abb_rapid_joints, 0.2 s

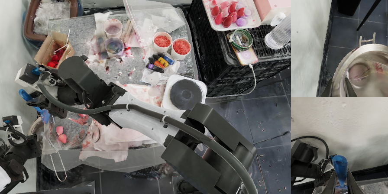R joints 48 117 71 24 -36 -1, 288 248 161, 5 96 -28, 97 -11 -20, 17. L joints 40 99 10 29 19 26, 221 346 -51, 58 6 -82, 14 -99 2, 19. Camera 118 1 682, 28 -8 -96, -10 -99 5
T_ROB_R: MoveAbsJ [48.4,116.7,71.1,24.2,-36.0,-1.1], vmax, fine, tool0;
T_ROB_R: g_MoveTo 16.7;
T_ROB_L: MoveAbsJ [39.9,98.6,9.7,29.2,19.3,26.5], vmax, fine, tool0;
T_ROB_L: g_MoveTo 18.6;

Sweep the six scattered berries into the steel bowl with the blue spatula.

T_ROB_R: MoveAbsJ [49.5,108.6,71.1,18.0,-33.7,0.2], vmax, fine, tool0;
T_ROB_R: g_MoveTo 0.0;
T_ROB_L: g_MoveTo 0.6;
